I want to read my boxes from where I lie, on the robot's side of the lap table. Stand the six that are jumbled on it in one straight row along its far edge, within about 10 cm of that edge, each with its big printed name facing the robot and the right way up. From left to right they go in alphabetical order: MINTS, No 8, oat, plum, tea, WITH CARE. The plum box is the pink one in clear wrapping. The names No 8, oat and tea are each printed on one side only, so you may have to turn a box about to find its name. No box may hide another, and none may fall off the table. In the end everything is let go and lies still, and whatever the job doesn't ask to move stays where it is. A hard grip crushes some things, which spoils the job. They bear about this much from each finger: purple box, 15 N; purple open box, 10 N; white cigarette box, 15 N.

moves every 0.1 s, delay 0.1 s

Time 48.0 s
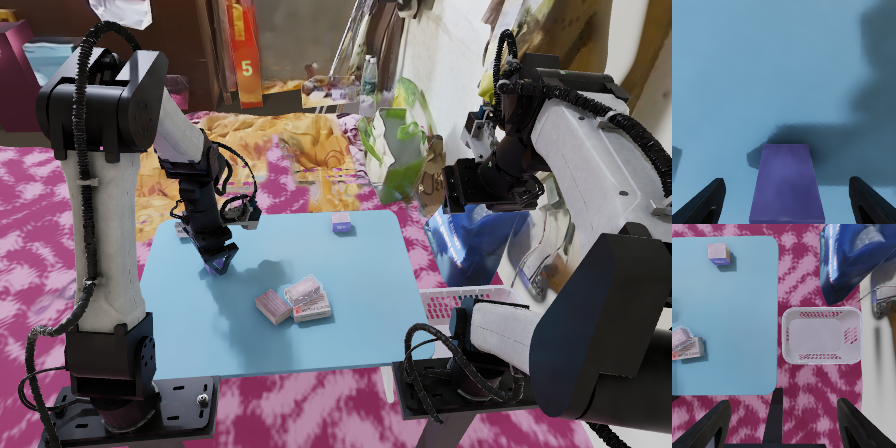C542 R556596369495590544599500512074 L443656393500600500560500420087

hold
hold
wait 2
L500500500500500500460
L500500500500500500460
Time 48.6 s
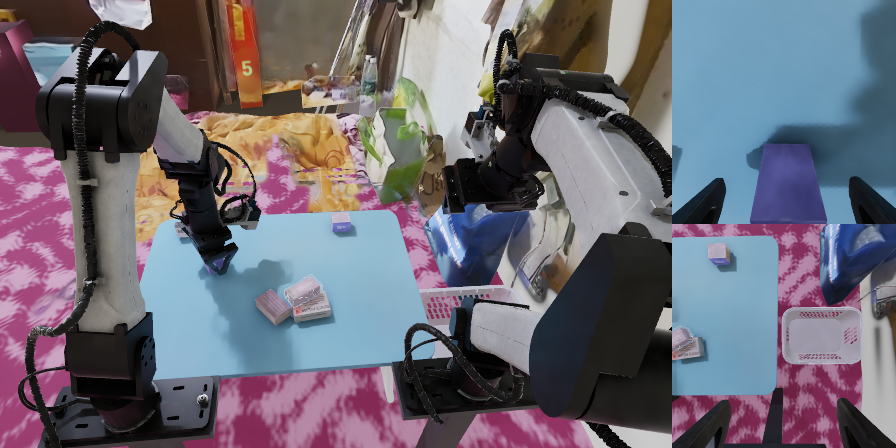C542 R556596369495590544599500512074 L443656393500600500561500420069

L500500500500500500463
L500500500500500500484
L500500500500500500491
hold
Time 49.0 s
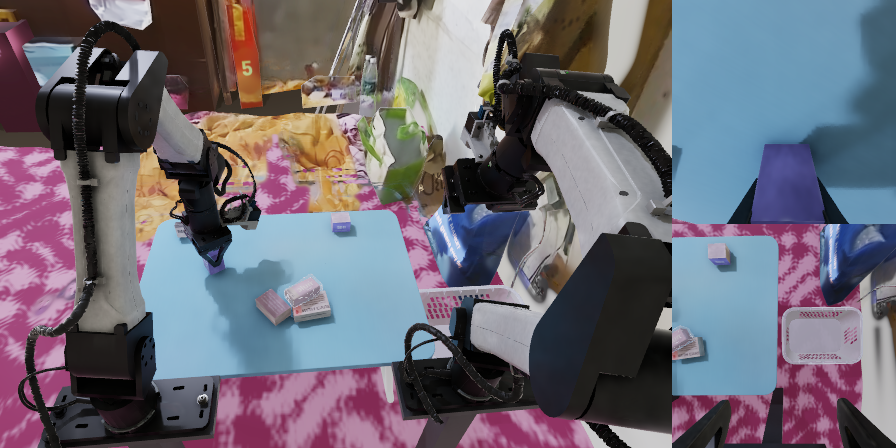C542 R556596369495590544599500512074 L443656393500600500561500420032

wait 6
L500500500500500500495
L500500500500500500495
hold
hold
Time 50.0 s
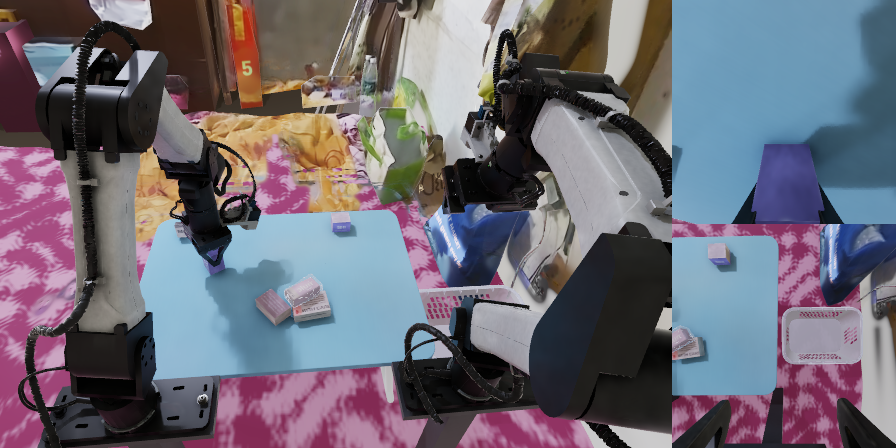C542 R556596369495590544599500512074 L443656393500600500561500421028

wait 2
L500483505501500500500
L501466509503499500500
L500450511502491500500
L500436513502483500500
L500449524501466500500
